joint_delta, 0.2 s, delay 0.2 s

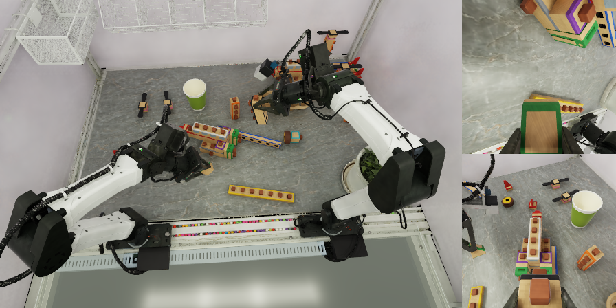R joints 16 81 73 -41 -45 -36, 312 -89 266, 24 81 -53, 95 -32 -5, 31. L joints -37 63 36 -30 21 -65, 181 89 110, 17 -59 -79, 31 -73 61, 31. Camera -163 7 844, 47 -1 -88, -6 -100 -2

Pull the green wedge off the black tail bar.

R500500500500500500469 L376598558394308495469
